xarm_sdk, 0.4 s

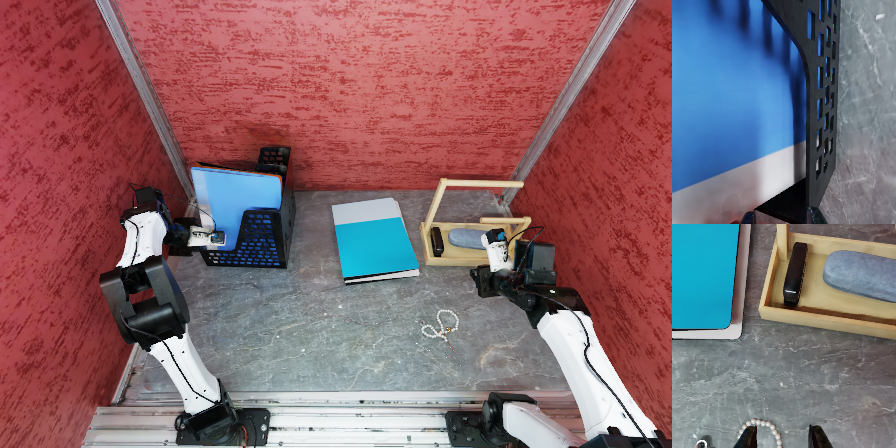R 308 -299 196, 67 12 -73, 16 -99 -1, 27. L 435 434 130, 41 -25 -88, -90 3 -43, 26. Camera -110 66 895, 63 -1 -78, 0 -100 2
right.set_servo_cartesian([308.1, -298.5, 195.6, -179.2, -43.2, 8.9])
right.set_gripper_position(244)
left.set_servo_cartesian([434.6, 434.1, 130.0, -153.8, -11.9, -98.0])
left.set_gripper_position(235)

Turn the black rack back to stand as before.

right.set_servo_cartesian([308.1, -298.5, 195.6, -179.3, -43.3, 9.1])
right.set_gripper_position(240)
left.set_servo_cartesian([400.6, 433.5, 182.0, -148.9, -7.9, -97.0])
left.set_gripper_position(365)
